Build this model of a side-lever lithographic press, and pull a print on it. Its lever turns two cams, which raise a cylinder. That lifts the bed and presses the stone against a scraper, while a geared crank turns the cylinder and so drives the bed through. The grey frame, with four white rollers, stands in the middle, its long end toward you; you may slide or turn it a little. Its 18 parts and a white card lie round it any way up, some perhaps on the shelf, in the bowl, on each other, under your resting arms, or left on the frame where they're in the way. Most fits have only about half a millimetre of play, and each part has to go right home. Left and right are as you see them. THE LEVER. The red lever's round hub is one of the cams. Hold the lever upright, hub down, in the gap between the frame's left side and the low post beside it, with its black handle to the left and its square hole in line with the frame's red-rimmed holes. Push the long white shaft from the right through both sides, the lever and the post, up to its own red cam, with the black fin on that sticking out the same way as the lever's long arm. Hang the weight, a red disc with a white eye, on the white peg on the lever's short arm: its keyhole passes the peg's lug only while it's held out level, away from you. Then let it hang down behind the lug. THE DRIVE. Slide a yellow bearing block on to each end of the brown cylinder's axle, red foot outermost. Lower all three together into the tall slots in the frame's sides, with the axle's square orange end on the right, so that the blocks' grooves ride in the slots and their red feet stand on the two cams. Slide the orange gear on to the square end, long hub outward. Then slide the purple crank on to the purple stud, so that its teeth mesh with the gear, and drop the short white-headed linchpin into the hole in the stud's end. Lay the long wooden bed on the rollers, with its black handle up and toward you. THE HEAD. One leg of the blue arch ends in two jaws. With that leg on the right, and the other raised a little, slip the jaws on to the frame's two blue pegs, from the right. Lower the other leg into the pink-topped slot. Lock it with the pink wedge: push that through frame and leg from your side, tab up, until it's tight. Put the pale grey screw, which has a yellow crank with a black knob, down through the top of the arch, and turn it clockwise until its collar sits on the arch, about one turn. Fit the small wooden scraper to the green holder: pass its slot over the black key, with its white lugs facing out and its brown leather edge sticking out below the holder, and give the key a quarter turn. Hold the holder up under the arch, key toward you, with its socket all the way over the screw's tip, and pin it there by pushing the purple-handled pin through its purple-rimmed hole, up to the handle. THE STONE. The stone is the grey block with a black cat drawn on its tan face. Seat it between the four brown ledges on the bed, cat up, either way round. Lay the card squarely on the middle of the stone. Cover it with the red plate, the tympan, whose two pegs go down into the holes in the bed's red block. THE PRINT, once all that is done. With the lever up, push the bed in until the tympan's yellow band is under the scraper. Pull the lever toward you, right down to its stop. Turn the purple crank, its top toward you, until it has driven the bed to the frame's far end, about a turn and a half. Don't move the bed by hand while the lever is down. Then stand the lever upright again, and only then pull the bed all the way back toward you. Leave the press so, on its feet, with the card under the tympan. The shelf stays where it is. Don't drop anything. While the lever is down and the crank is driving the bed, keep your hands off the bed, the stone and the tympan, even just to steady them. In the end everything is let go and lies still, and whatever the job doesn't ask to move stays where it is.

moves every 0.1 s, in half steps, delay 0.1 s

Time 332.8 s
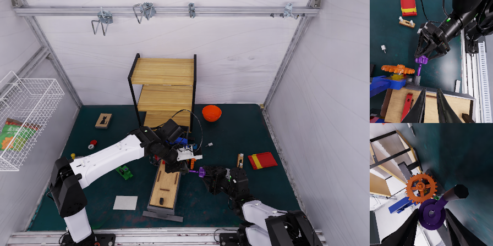C549 R516699357433534566489583446051 L498674348554584495501493400021

R509508502
R504510501499504496490
R502512501
R500512502497504497490
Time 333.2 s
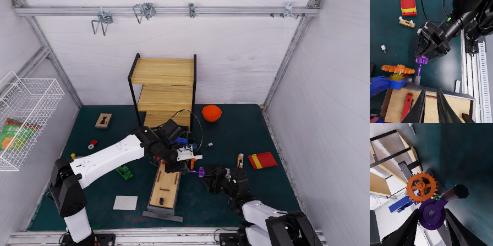C549 R516699357433534566489584446051 L498674348554584495501493400021

R502512501
R502508500
R502508500
R502506500
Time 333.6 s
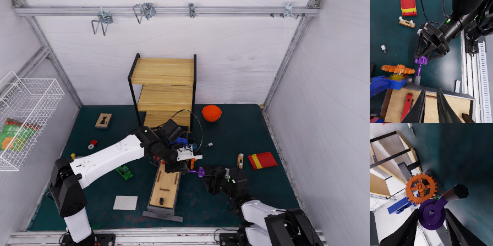C549 R516700357434535567490584446051 L498674348554584495501493400021

R502506500
R502506500
R501506498
R501506498
R501506498
R501506498
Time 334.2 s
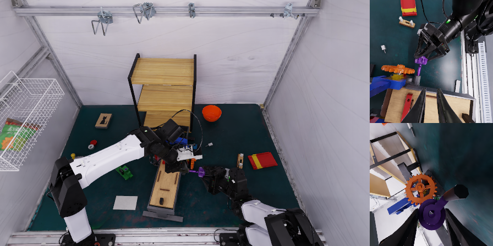C549 R516700357434535567489583446051 L498674348554584495501493400021

R501504498
R501504498
R501504498
R511506495
R519508493500498498490
R519508495500500498490
R518506498
R505506497501502498490
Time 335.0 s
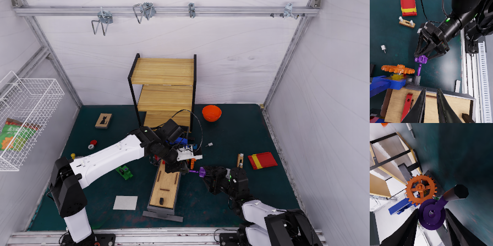C549 R517700357434535566489583445051 L498674348554584495501493400021

R501506498
R498506499
R496506501500502498490
R502506501
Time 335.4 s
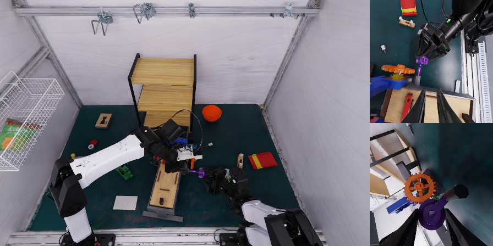C549 R515700356433535566490583445051 L498674348554584495501493400021

R505502503
R505500503
R505500503
R505500503
R505500503
R505500503
R505500503
R504500501
R504500501
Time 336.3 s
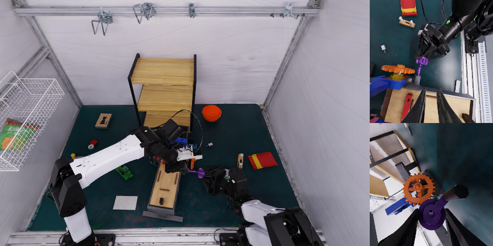C549 R515701356434536566490583445051 L498674348554584495501493400021

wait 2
R511500502
R518502500501498498490
R517498502501500498490
R510498500501498498490
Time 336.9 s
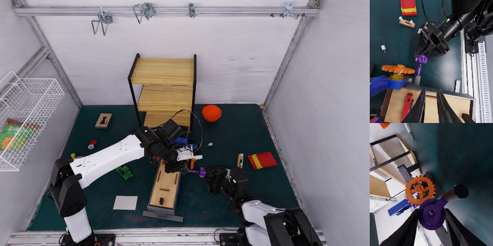C549 R518700358436535568488583446051 L498674348554584495501493400021

R495502495
R488504495
R484506494
R484506494
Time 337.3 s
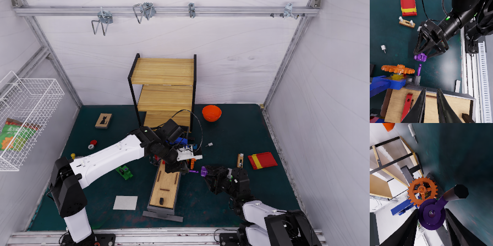C549 R517700357435535568489584446051 L498674348554584495501493400021

R487506497
R494504499
hold
hold
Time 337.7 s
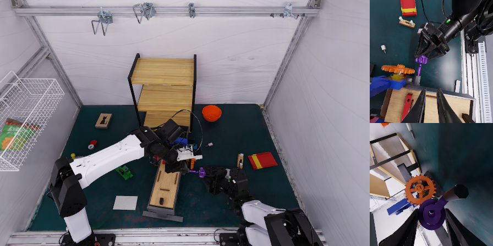C549 R517700357435535567490584446051 L498674348554584495501493400021

hold
hold
hold
hold
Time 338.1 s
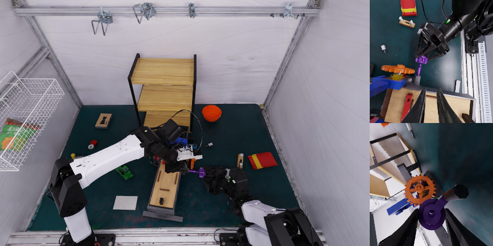C549 R516701357435536567490583446051 L498674348554584495501493400021

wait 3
R497496503
R495494505500502502490
R491494506
R488494509
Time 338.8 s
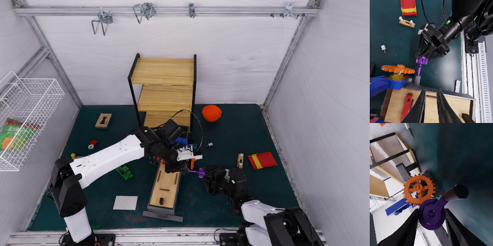C549 R515701357435537567490583445051 L498674348554584495501493400021

R483492508
R479488505502500500490
R478486503
R478482501504492501490
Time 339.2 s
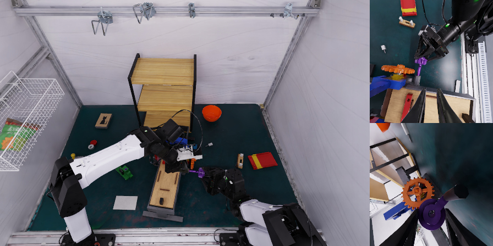C549 R516703358440539570489583445051 L498674348554584495501493400021

R477482499503490503490
R477480497503488503490
R477480497503488505490
R477480497503488505490
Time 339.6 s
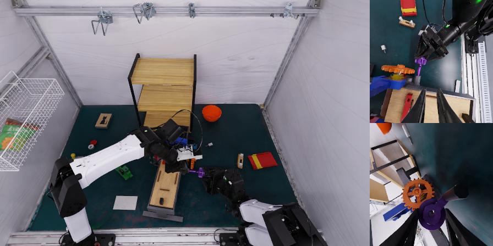C549 R516703358440539570489583445051 L498674348554584495501493400021

R477480497503488505490
R477480497503488505490
R477480497503488503490
R477480497503488503490
R477480497503488505490
R479480497505488505490
R477480497505488505490
R492490494503488503490
R508498490500490502490
R509490487503484505490
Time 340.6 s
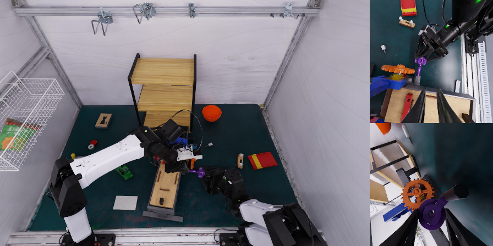C549 R516703358439539569489582444051 L498674348554584495501493400021

R511484485504480507490
R512490491503488505490
R514500497502496500490
R512504499
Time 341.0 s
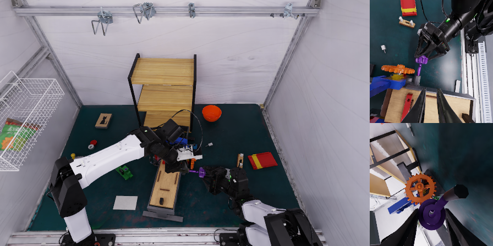C549 R516700356432534564490583445051 L498674348554584495501493400021

R515506503501504496490
R512506505499506496490
R508506506499508496490
R503506505499506496490
